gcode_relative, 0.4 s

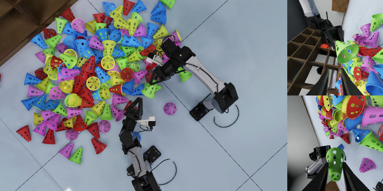R 277 -81 214, 3 86 -51, -16 -50 -85, 36. L 256 26 216, 43 -90 8, -14 -15 -98, 29. Camera 206 40 1499, 4 -3 -100, -67 -74 0

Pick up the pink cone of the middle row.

T1 G91 G1 X-95.8 Y18.6 Z-20.3 A-25.9 B-13.1 C26.8 S25.7
T2 G91 G1 X14.3 Y13.6 Z-23.1 A-15.4 B39.3 C5.7 S29.6
